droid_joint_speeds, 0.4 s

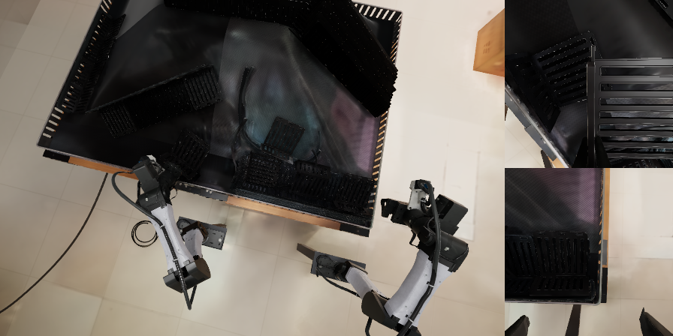R joints -12 78 98 -84 -6 -12, 281 -351 315, 47 2 -88, 3 -100 -1, 92. L joints 41 61 58 -55 22 -35, 240 435 212, 62 5 -79, 74 -37 56, 4. Camera 116 105 1134, 20 5 -98, 24 -97 0

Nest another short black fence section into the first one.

[0.00, 0.00, 0.00, 0.00, 0.00, 0.00, 0.00, -0.51, -0.55, -0.68, 0.25, -0.35, -0.86, 1.00]
